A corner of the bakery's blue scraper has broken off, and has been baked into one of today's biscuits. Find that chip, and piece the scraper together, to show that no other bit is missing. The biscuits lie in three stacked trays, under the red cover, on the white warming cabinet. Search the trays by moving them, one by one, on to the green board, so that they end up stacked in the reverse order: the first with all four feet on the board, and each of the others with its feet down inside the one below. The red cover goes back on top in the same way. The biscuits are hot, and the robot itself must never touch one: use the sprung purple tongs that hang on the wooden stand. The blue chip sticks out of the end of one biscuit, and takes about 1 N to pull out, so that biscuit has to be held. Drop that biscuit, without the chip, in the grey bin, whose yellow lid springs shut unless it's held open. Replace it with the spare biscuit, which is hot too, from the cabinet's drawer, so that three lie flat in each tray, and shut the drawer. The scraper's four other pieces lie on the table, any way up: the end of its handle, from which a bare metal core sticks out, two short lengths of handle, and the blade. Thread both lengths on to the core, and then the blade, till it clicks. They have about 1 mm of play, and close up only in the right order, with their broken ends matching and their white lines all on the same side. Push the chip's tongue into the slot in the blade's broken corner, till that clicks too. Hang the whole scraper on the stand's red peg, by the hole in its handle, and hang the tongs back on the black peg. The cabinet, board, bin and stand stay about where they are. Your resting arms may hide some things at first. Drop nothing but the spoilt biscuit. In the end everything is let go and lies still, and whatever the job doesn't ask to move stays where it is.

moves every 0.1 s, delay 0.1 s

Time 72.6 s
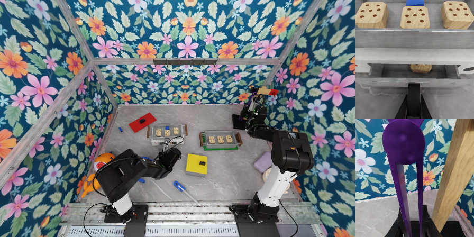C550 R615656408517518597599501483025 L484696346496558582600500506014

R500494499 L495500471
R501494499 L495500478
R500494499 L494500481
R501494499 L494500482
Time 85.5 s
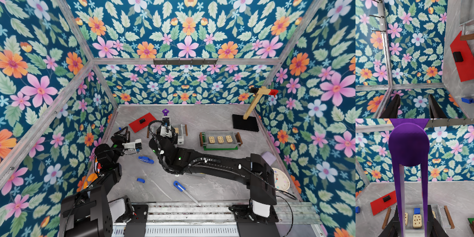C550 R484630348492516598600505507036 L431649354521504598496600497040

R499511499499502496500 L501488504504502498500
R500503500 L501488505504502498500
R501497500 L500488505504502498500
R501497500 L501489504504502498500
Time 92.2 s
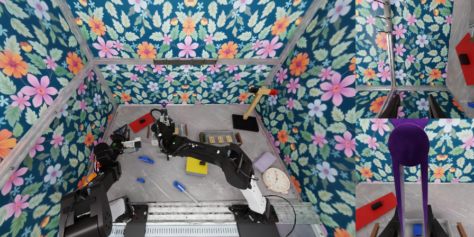C550 R481642372493518598600503507037 L431646355524500597498600501040

R504510506
R504513506
R505513506
R505513505
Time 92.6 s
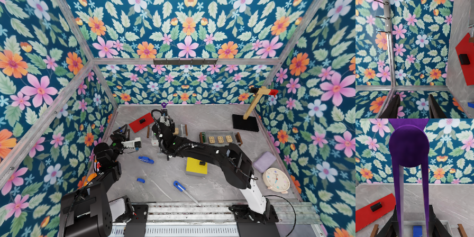C550 R481643372493517598600503507040 L431646355524500597498600501040

R505511505
R505509505
R505510505
R505510505
R505510505
R505510505
R505510505
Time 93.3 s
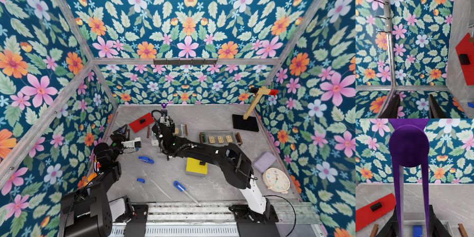C550 R481643372493517598600503507040 L431646355524500597498600501040

R504508505
R502505503
hold
hold
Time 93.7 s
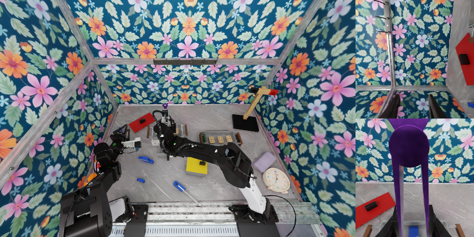C550 R483646373494517598600501506040 L431646355524500597498600501040

R498500499
R498500499
hold
R498503499
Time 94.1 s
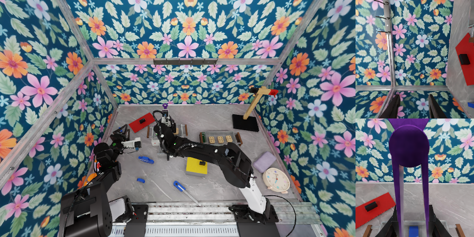C550 R483646374494517598600501506040 L431646355524500597498600501040

R498505499
R498506499
R497508499
R496509499
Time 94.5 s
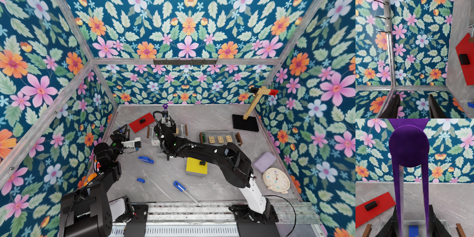C550 R483647373494517598600501506040 L431646355524500597498600501040

R497509499500499500500
R497506499
R497503498
R497501498
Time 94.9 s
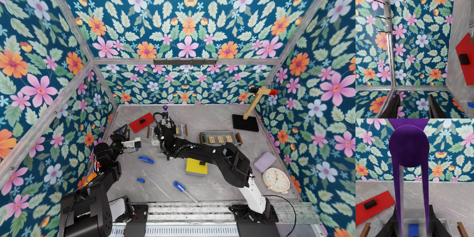C550 R483649373494517598600501506040 L431646355524500597498600501040

R497501498
R497502498
R497502498
R497502498
R497502498
R497502498
R497502498
R498501498
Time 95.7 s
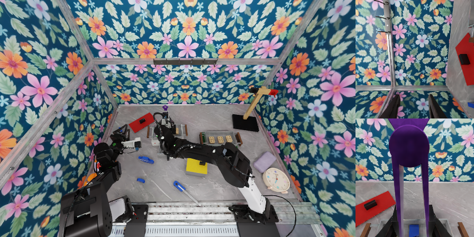C550 R483649374494517598600501506040 L431646355524500597498600501040

R498501498
R498501498
R498501499
R498501498
R498501498
R498501499
R498501498
R498501498
R498501499
R498501499
R498501498
R498501498
R498501498
R498501498
R498501498
R498501499
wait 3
R499501500500499500487
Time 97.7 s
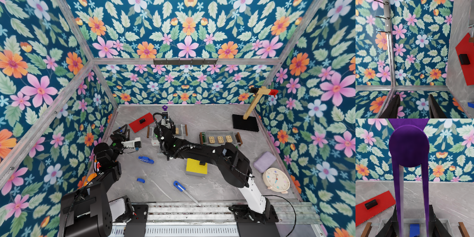C550 R482649373493517598600501506040 L431646355524500597498600501040

R499501500500499500487
R500501500500499500492
R500501500499500499494
R500501500499500499494
